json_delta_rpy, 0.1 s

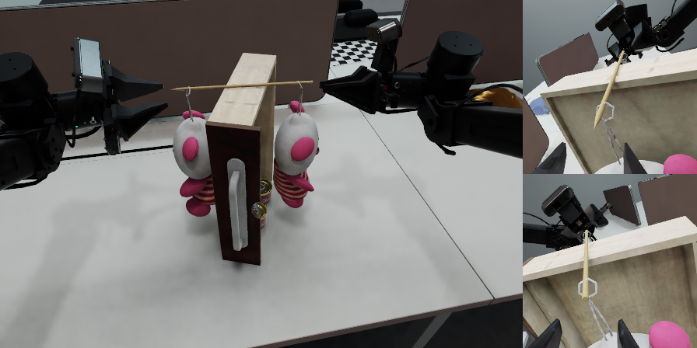R 445 -150 309, 17 98 4, 93 -15 -34, 35. L 458 118 311, 11 -99 4, -93 -12 -36, 34. Camera -38 35 598, 72 -11 -69, -15 -99 0

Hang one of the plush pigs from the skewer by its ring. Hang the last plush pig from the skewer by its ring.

{"right": {"position": {"x": -0.5, "y": -3.9, "z": 0.4}, "rotation": {"roll": 0.0, "pitch": -0.1, "yaw": -0.7}, "grip": 0.40}, "left": {"position": {"x": 0.2, "y": 4.3, "z": -1.5}, "rotation": {"roll": 0.0, "pitch": 0.3, "yaw": 0.6}, "grip": 0.40}}
